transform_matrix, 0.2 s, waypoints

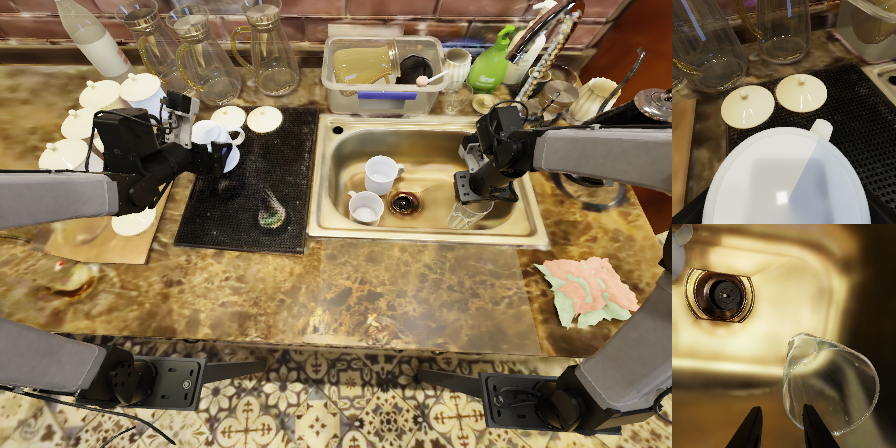R 411 -283 159, 24 -1 -97, 13 -99 5, 31. L 466 302 267, 84 -21 -49, -27 -96 -5, 86. Camera 56 0 734, 43 3 -90, 4 -100 -2
right matrix: 0.962 0.130 0.239 0.411 0.137 -0.990 -0.014 -0.283 0.235 0.046 -0.971 0.159; gripper: 0.031
left matrix: 0.465 -0.270 0.843 0.466 -0.173 -0.962 -0.213 0.302 0.868 -0.047 -0.494 0.267; gripper: 0.086

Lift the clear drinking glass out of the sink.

right matrix: 0.957 0.129 0.258 0.419 0.138 -0.990 -0.014 -0.283 0.254 0.049 -0.966 0.134; gripper: 0.032
left matrix: 0.445 -0.274 0.852 0.462 -0.183 -0.960 -0.213 0.301 0.876 -0.061 -0.478 0.246; gripper: 0.046
